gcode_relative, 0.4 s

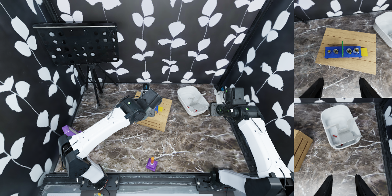R 316 -300 248, 62 1 -78, 1 -100 -1, 39. L 304 71 279, 69 -7 -72, -11 -99 -2, 58. Camera -120 63 871, 63 0 -78, 1 -100 1

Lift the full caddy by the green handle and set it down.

M2
